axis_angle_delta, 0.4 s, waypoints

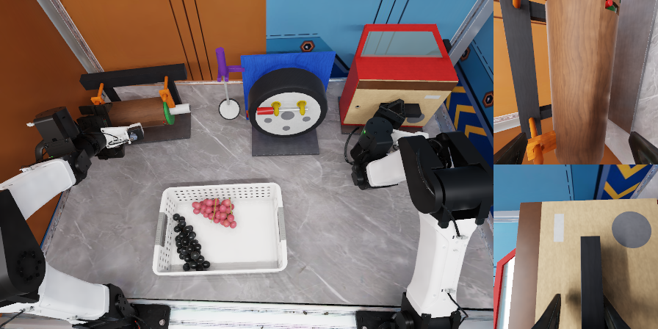R 521 -365 117, 78 -62 2, 3 1 -100, 38. L 460 393 143, 87 -6 -48, -49 -7 -87, 98. Camera -5 -11 720, 50 7 -86, 3 -100 -6

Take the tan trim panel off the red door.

right position: 0.1 0.2 -0.9; rotation: -0.23 0.94 0.23 2.1; gripper: 3.8
left position: 0.0 0.0 0.0; gripper: 9.9
